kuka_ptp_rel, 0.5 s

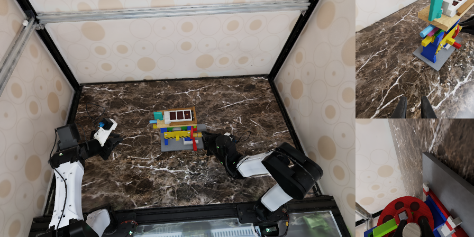R joints 36 93 22 48 12 108, 336 -107 77, 85 35 -39, -44 7 -89, 15. L joints 16 62 47 -40 50 48, 278 253 201, 57 -63 -53, -74 -67 0, 19. Camera -113 46 927, 54 -4 -84, -7 -100 0

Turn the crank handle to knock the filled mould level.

R: PTP_REL {A1 -0.14, A2 -2.28, A3 0.37, A4 -1.82, A5 1.82, A6 0.22}
R: GRIP(13.1)
